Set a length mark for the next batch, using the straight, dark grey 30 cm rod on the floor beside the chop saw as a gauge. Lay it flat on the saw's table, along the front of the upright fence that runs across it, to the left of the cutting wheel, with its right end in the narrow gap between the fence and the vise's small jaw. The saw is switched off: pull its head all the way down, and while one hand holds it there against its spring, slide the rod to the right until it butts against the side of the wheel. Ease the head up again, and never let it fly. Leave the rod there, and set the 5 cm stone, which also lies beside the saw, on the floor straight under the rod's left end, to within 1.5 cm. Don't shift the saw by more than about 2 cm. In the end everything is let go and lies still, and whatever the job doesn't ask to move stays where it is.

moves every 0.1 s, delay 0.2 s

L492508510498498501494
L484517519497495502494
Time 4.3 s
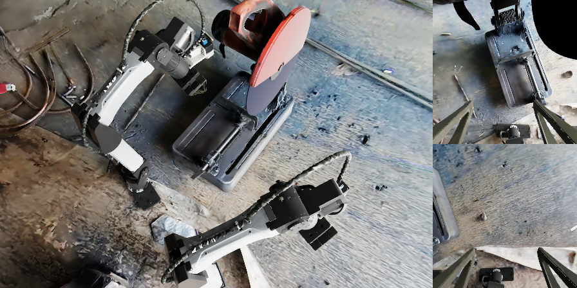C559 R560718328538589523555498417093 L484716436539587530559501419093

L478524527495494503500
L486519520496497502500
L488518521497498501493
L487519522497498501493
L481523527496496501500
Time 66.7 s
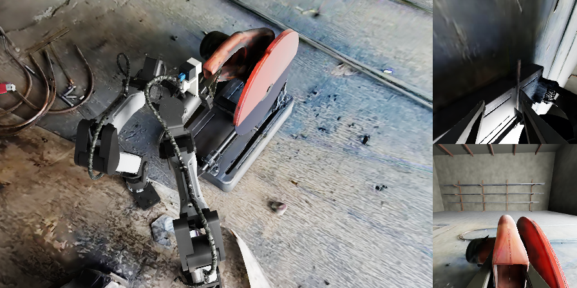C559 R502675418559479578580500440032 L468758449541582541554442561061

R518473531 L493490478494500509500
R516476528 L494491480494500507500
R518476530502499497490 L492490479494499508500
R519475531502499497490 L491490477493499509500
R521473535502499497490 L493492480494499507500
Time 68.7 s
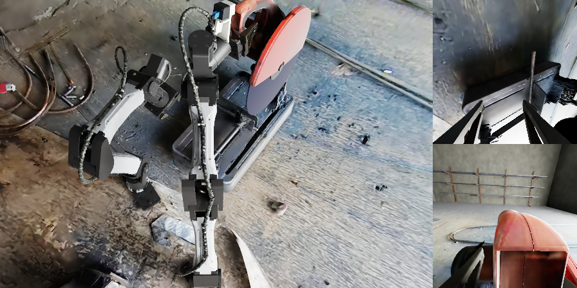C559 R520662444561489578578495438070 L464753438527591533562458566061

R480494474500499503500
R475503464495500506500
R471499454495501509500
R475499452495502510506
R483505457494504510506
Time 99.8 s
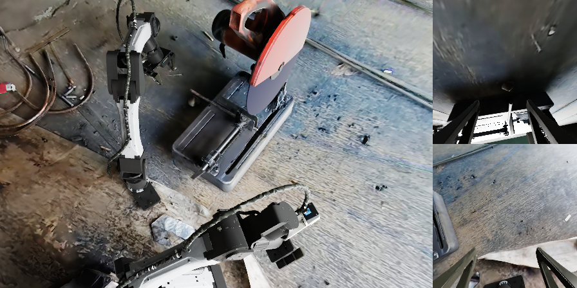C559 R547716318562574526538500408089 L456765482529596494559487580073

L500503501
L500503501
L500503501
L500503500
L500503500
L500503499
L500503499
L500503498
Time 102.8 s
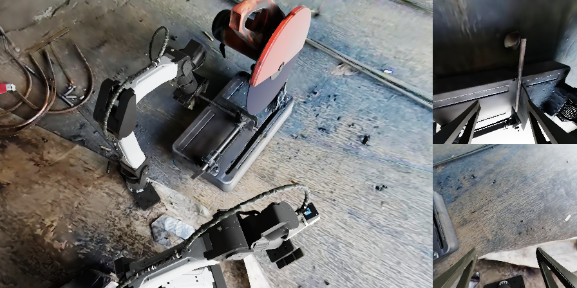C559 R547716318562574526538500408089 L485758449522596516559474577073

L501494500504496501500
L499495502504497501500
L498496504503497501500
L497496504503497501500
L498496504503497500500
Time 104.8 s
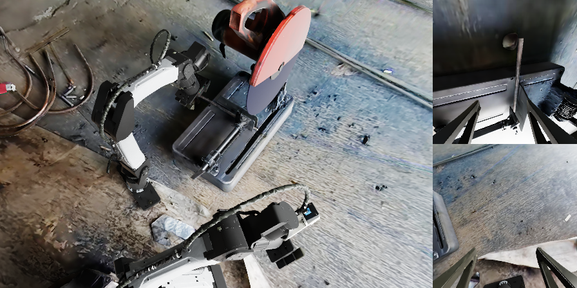C559 R547716318562574526538500408089 L486756449520596522556471577073

hold
hold
hold
hold
hold
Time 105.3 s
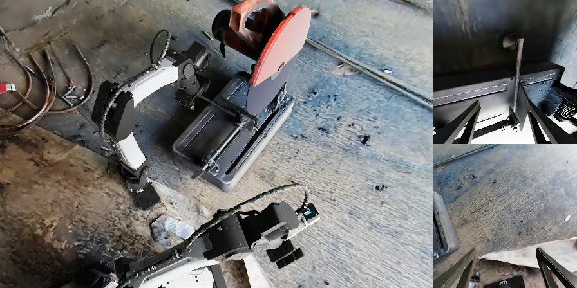C559 R547716318562574526538500408089 L486756449520596522556471577073

done
